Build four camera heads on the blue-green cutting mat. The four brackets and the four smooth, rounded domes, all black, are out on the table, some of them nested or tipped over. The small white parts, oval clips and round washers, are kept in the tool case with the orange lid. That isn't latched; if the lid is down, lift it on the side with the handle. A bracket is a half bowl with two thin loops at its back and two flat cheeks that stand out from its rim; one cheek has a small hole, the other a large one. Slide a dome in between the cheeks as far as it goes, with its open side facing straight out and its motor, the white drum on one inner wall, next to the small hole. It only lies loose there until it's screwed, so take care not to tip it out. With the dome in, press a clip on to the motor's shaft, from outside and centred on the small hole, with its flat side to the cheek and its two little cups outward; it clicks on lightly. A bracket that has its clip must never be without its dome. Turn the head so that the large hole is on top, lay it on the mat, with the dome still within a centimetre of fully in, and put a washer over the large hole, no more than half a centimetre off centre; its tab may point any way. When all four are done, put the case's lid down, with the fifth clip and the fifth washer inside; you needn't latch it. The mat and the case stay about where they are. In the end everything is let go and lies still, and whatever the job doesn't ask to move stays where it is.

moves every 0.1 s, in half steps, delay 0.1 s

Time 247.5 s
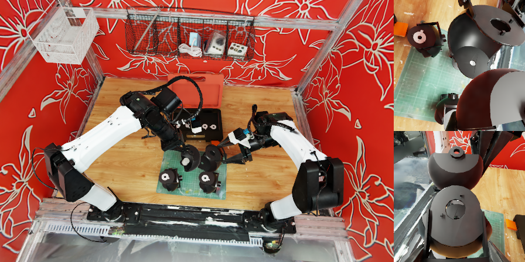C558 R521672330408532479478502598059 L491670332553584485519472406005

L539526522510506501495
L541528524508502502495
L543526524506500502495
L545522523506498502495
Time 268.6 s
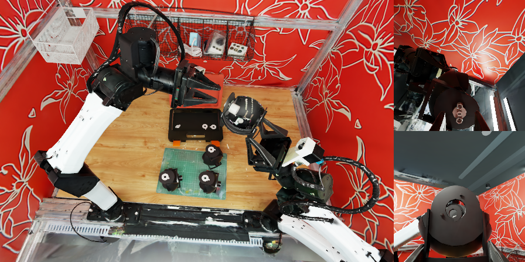C558 R531601313439429535551499586059 L511594330596509475518407533029

R487530481485466481490 L485492489504504496500
R503534478481466475490 L485492489504504496500
R525540485478478469490 L485490491504502496500
R532544490476484463490 L490492495
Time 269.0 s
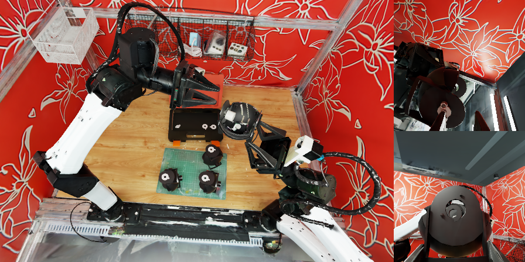C558 R532605312431437534545499589059 L510594329596509473518407532029

R533566522469498456490 L494494498
R532584542465506450490 L500500500
R527600555461506452490 L502504504
R528614569458506458490 L502504504
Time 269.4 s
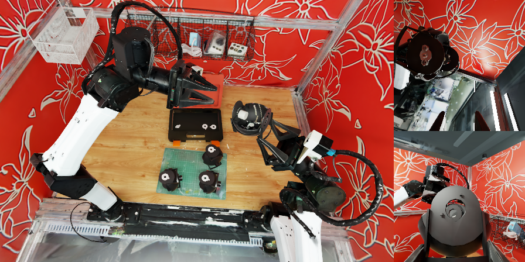C558 R542613320426456551557498582059 L509593328596508473516406531029

R511604555464502466490
R498592540470502472490
R494580536476508473490
R494568536482516473490
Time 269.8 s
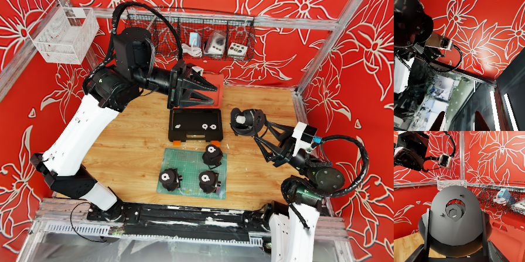C558 R544628329421480558559503581059 L509593328596508473516406531029

R486572543480518471490
R479586551476520469490
R461602554472516468490
R451610557472516466490
